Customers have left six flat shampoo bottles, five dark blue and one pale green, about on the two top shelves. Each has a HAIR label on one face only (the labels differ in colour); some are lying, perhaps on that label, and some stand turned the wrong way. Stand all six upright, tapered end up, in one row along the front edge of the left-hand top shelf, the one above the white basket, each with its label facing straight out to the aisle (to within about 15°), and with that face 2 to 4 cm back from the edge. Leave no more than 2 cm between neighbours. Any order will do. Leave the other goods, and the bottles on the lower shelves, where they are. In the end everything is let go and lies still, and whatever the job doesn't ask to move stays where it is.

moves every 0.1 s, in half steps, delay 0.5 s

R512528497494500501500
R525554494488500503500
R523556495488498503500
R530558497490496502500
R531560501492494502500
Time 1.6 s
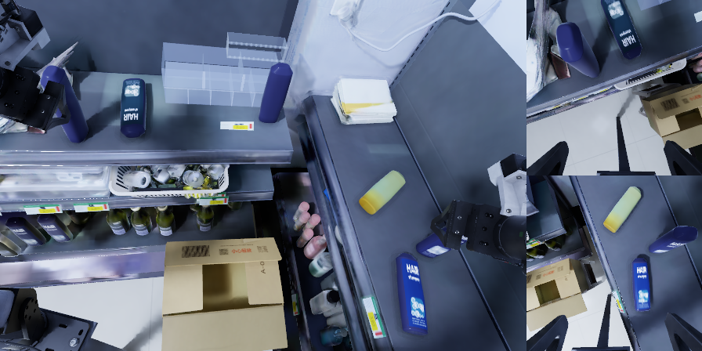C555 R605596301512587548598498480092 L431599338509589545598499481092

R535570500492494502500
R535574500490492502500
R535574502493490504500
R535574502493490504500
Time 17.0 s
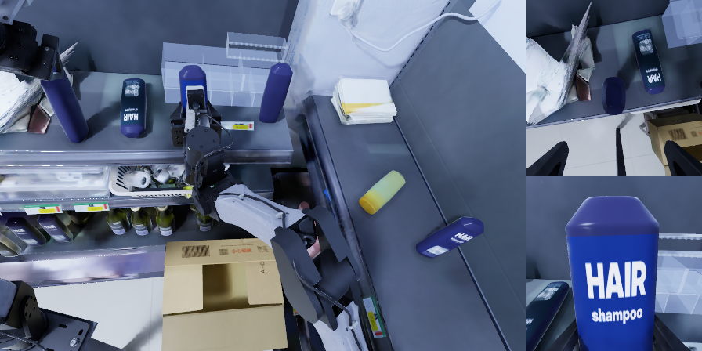C555 R487621382482493598598496517056 L422597359501586550600500497092

R500490498
R500496500
hold
hold
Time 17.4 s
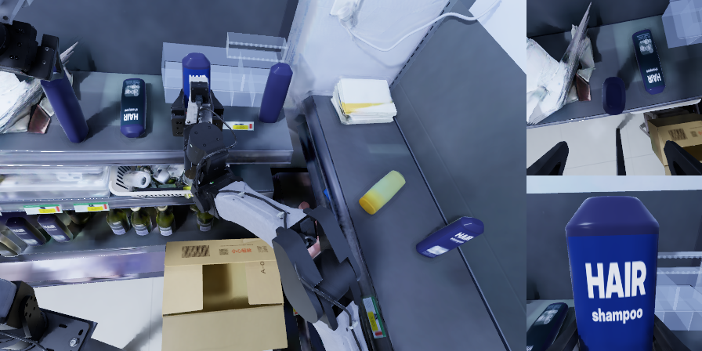C555 R488614382485485598599500515056 L422597359501586550600500497092

R502514502500502500490 L499522513500500500484
R503530503500504502490 L498542525500500500484
R505546505 L498558537502500500491
R505564505498506502490 L497552550508500500500
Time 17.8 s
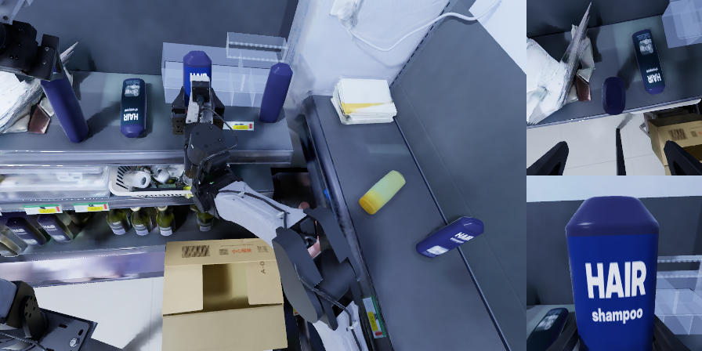C555 R488613382485483598599501515056 L422597359501586550600500497092

R504582507496508499490 L498546556513500501500
R504588507495508497490 L498538556513500501500
R502578508495508497490 L501528551513500501500
R501562504495506497490 L503520547513500501500
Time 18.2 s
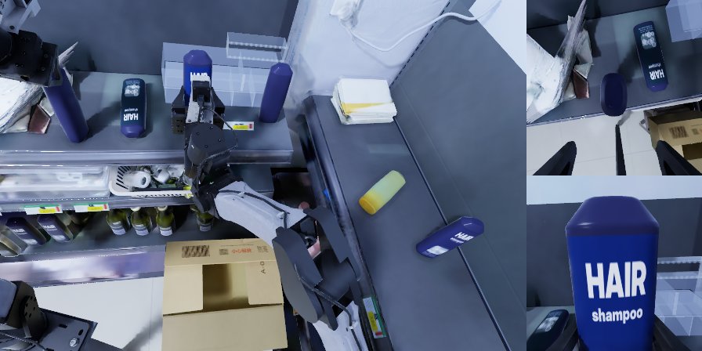C555 R489612382486481597599502515056 L422604359502589546600499498077

R500546502 L503516540513500501500
R498532500 L502512534511500502500
R498532500 L501510533508500500500
R496536501 L503510530508500500500
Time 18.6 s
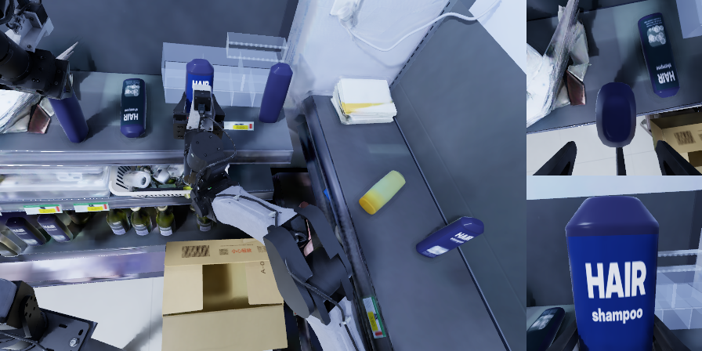C555 R489620382489481598599503512056 L421613364502589546600499497077

R496542501 L502510526506500501500
R494544501495500495490 L503508522506500501500
R494548501495500495490 L504502519506500501500
R494550501495500495490 L504500516506500501500
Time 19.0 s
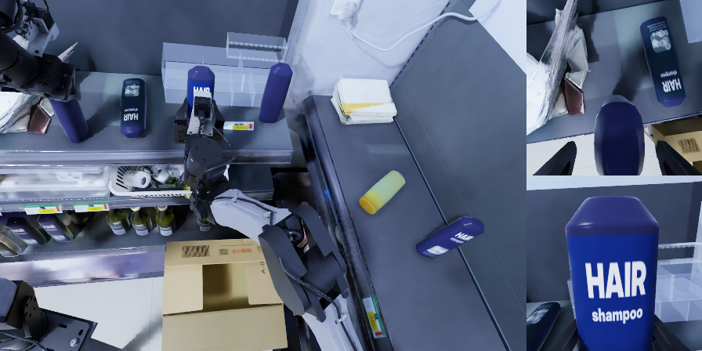C555 R490621383491481598599504510056 L421617367502588548600500497077

R494550501495500495490 L504498516
R494546501495500495490 L503498514
R494542501495500495490 L505496513
R494540501495500495490 L505496513
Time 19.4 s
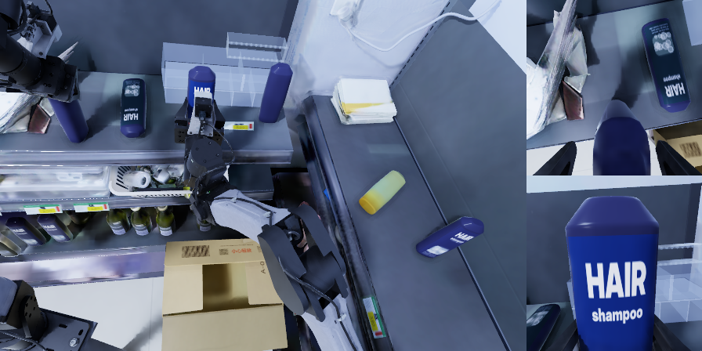C555 R490622383491480598599504510056 L421619369502588548600500497077

R494538501495500495490 L504498509
R494540501495500495490 L504498507
R494536501495500495490 L501498504
R496524501495500495490
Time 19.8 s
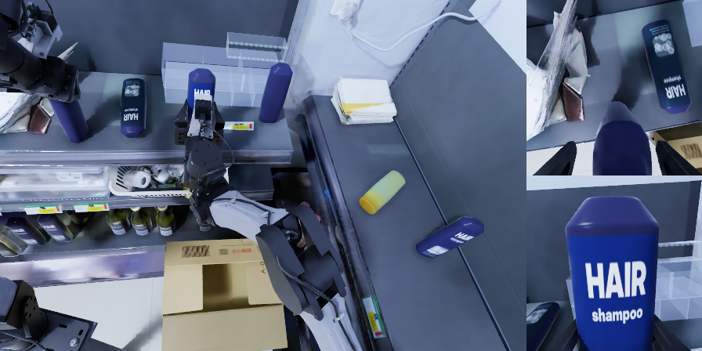C555 R490623383491480598599504510056 L421619370502587549600500497077

R500508500
hold
hold
R500498500500500498522 L500500500500500500460
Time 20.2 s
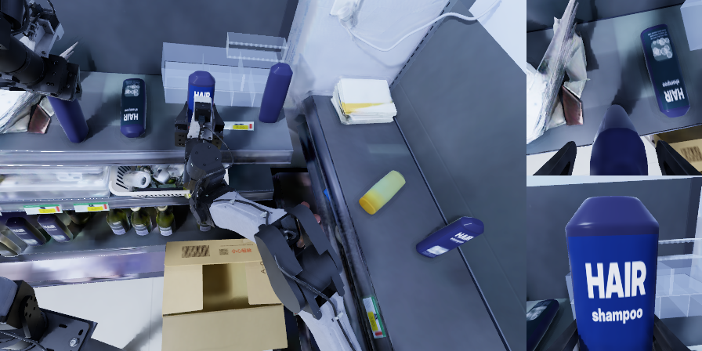C555 R490627383491481598599503510056 L421618371501586550600500497077

R500498500500500498522 L500500500500500500460
R500498500498500498520 L500500500500500500460
R498510500495500497500 L500500500500500500463
R498516500493500495500 L500500500500500500466
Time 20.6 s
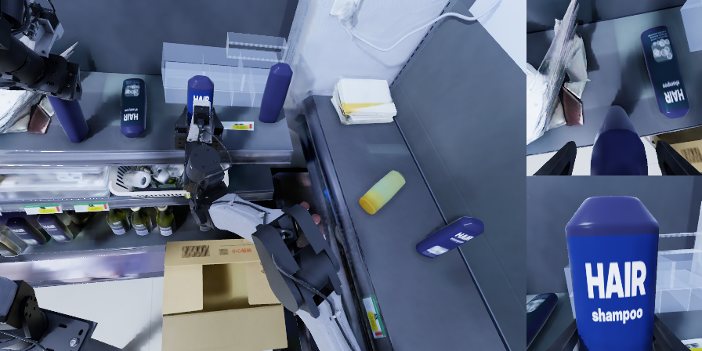C555 R490628383491482598599503510056 L421618371501586550600500497077

R498516502493500495500 L500500500500500500467
R498516502493500495500 L500500500500500500467
R500516492493500495500
R500514484495500497500
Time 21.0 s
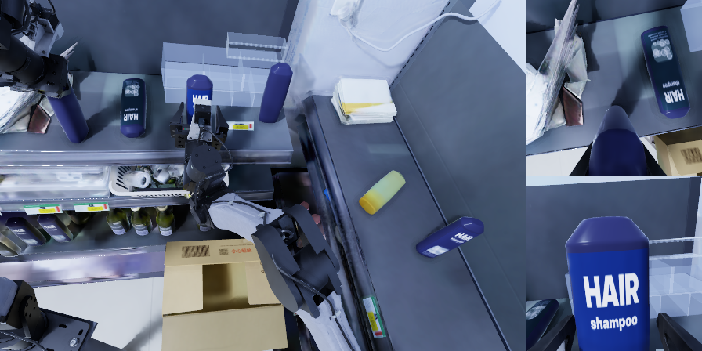C555 R490626383491479597599504510077 L421618371501586550600500498034

R504514472
R502508465
R502500456
R501490451
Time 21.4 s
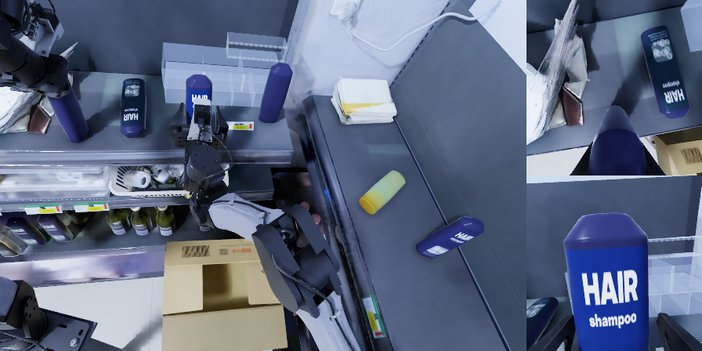C555 R490627383491480598599503510077 L421618371501586550600500498034

R504484448505500505500
R506484447505502505500
R510484446506504499500 L500474500
R511486442506506492500 L500448498
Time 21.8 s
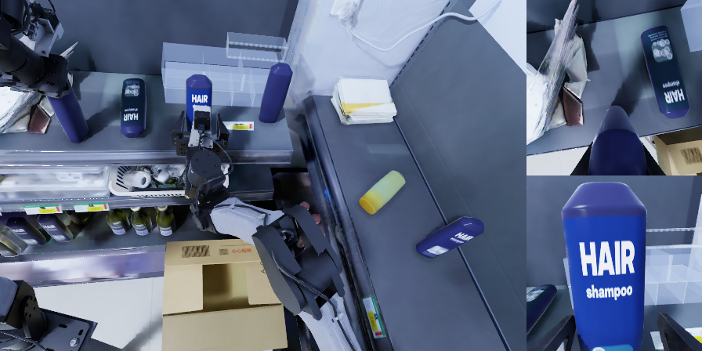C555 R491632380490485598599500510077 L421618371501586550600500498034

R514488435503508479500 L512428489497494495490
R517488430503510469500 L523410476495490489490
R520484428501510461500 L544410459494482481490
R522484427502512454500 L559424445490476474490
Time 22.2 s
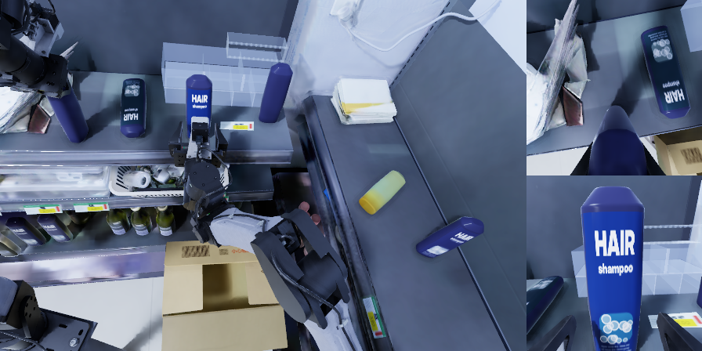C555 R491632372489486598599500511077 L421618371501586550600500498034

R524488427501512452500 L569456435482470467490
R526492424501514451500 L572474430477466464490
R526496424500514449500 L577484435475466461490
R528496424500514449500 L581484442476466460490
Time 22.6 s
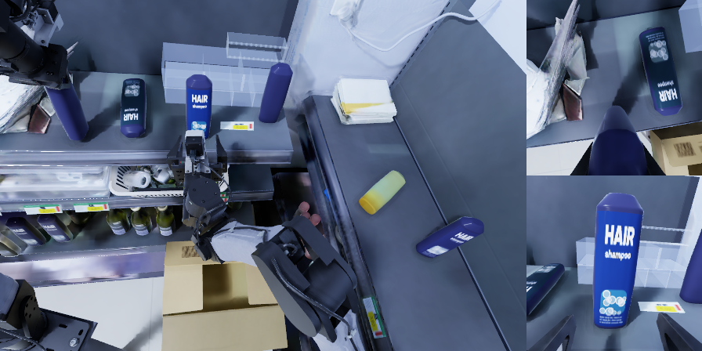C555 R492633362490489599598484509077 L424611371502588547600497501034

R530496425499512449500 L585488452478468460490
R530496427499512449500 L587496457478468460490
R530496427499514449500 L587506459476468460490
R530500427498514447500 L587516457472468459490
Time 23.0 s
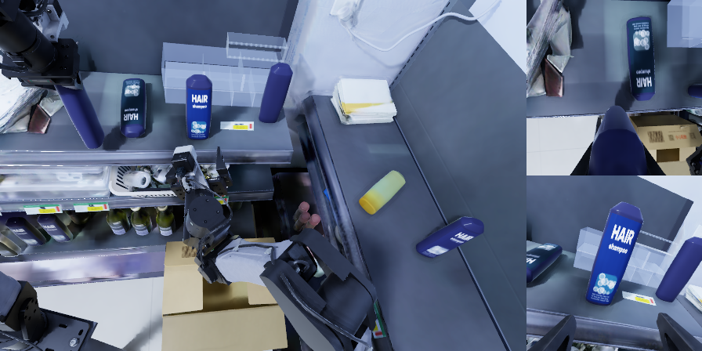C555 R495632351491493599591460505077 L434610363507593536598486517034

R532504427498514447500 L588522455468470460490
R534504426498514445500 L589520459470470460490
R537504428498514447500 L590518463470470460490
R537502428498512447500 L593516466470470460490
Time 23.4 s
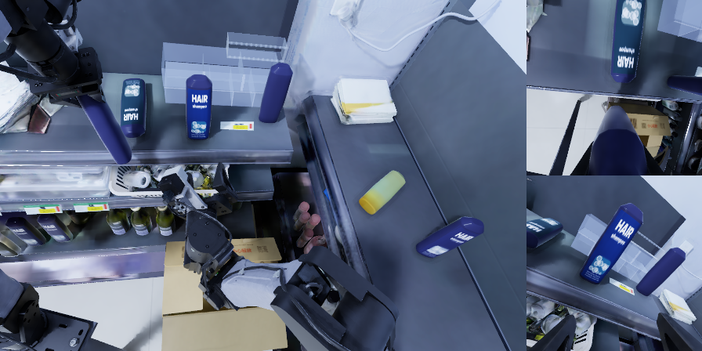C555 R498632340493496600578437503077 L446612358516594529591475533034

R537502428498512447500 L596512470472470459490
R537502428498512447500 L598510471470470460490
R539504427498514447500 L598510469468470458490
R539506427498514447500 L598508469466470459490
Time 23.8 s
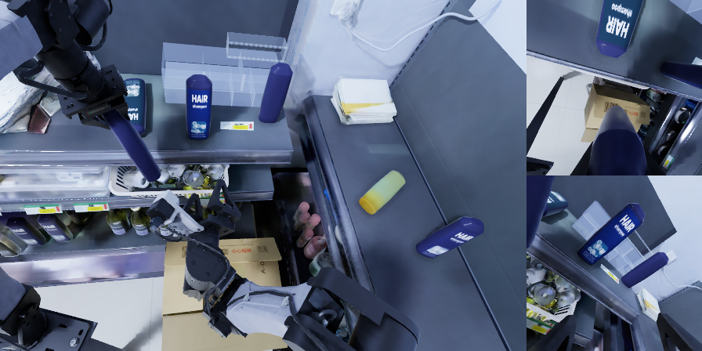C555 R501632328496499600557418502077 L457619352525596516582471550034

R534506451497512462500 L599506465463472457490
R527504473499510478500 L601504465459472456490
R521504491500508490500 L602500460457474456490
R517508494499506494500 L601498458455476457490
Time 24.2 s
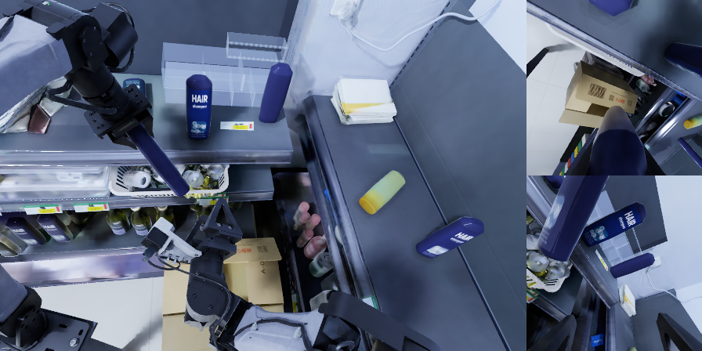C555 R504632317498501600533406502077 L469625347534594507570470565034

R515510494 L598494453451478458490
R513510495 L595488449449480456490
R509508496 L573480461460486462490
R506502499 L566474458461490464490
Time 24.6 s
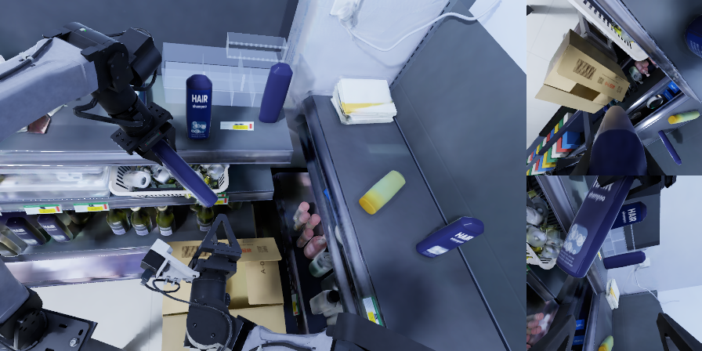C555 R507631311501501600519402501077 L481631343544590497556475579034

L560470459463492465490
L560472457464494467490
L550470460469496470490
L545468463469498472490
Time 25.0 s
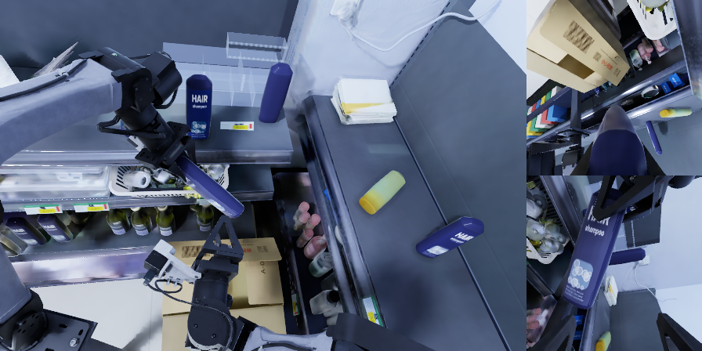C555 R508633311503502600517401501077 L492636338554583486545486588034

L541464466471498472490
L539464466471500474490
L539466464473500473490
L537464465473502473490
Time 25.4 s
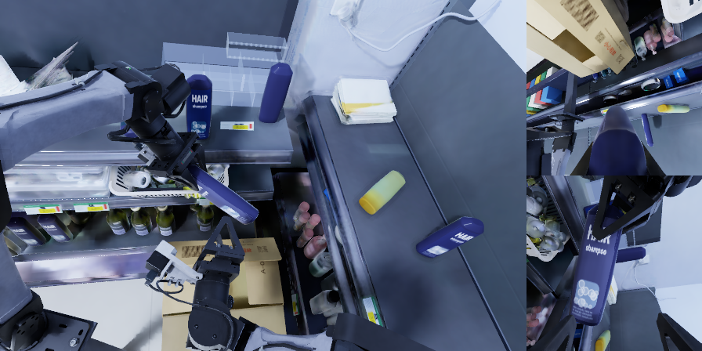C555 R509633311504502600516401501077 L498638335560578480539494592034

L535464465473502473490
L536462467473502473490
L530462469478502474490
L526460471480502476490
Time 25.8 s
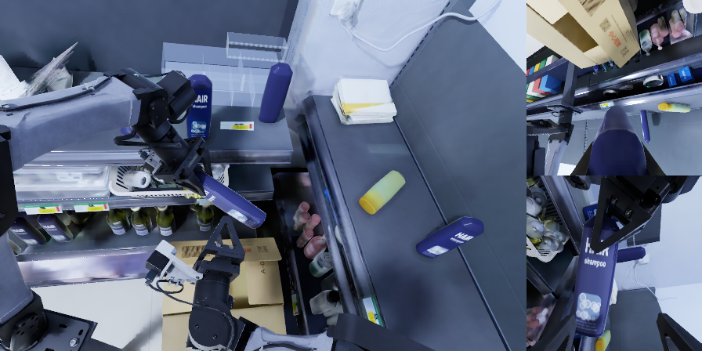C555 R509632311504502600517401501077 L501638333562574476537499593034

L521458475482502477490
L519456477484504477490
L519456477484504477490
L519458477487504478490
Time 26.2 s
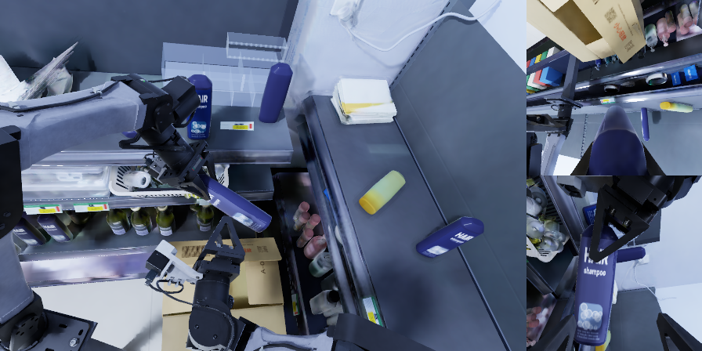C555 R509632311504502600517401501077 L503639331564571473536504593034

L517460478487504478490
L514464480490504482490
L512468483490504484490
L509472488493502487490
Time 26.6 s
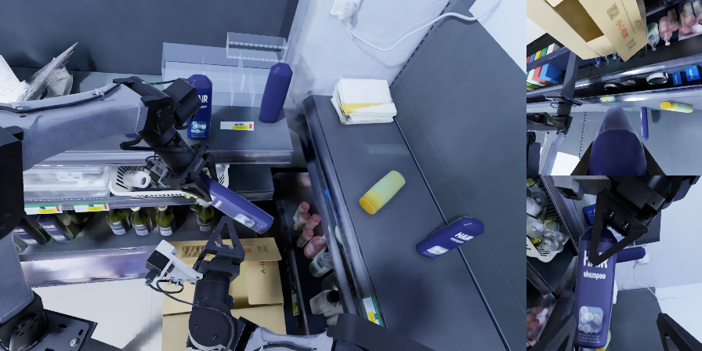C555 R509632311504502600517401501077 L504639331565570472535505593034

L506476490496502491490
L503482493
L501486496
L500490498
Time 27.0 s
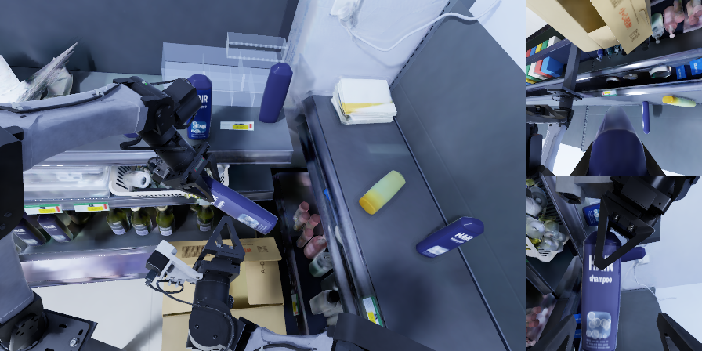C555 R509632311504502600517401501077 L505637330569566469536506593034

L498490498
L498492498
L498492500
L500492500
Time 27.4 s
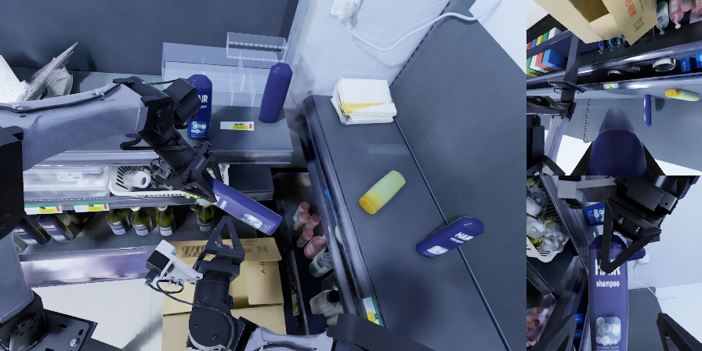C555 R509632311504502600517402501077 L506635329571562467537507593034

L500492502
L500492502
L500494502
hold
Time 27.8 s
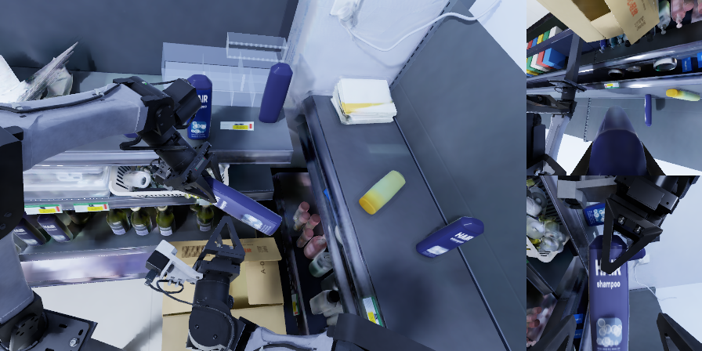C555 R509632311504502600517402501077 L506635328571562466537508592034

hold
hold
hold
R501504524502500500509
